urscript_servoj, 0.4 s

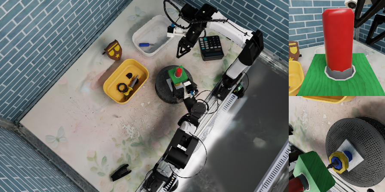R joints -1 89 85 -84 -42 -6, 274 -195 226, 3 67 -74, 12 -74 -66, 62. L joints -81 104 40 64 -52 -1, 195 -94 187, 87 -48 1, -48 -87 3, 72. Camera 72 344 1417, 17 -21 -96, -79 -62 0
servoj([-0.0098, 1.5567, 1.4822, -1.4637, -0.7293, -0.1115]) # right
rq_move(86) # right
servoj([-1.4108, 1.8119, 0.7067, 1.1159, -0.9146, -0.0225]) # left
rq_move(59) # left

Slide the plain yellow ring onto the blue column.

servoj([-0.0112, 1.5567, 1.4834, -1.4710, -0.7397, -0.1079]) # right
servoj([-1.4060, 1.8756, 0.6806, 1.2037, -0.9113, -0.0057]) # left
rq_move(171) # left
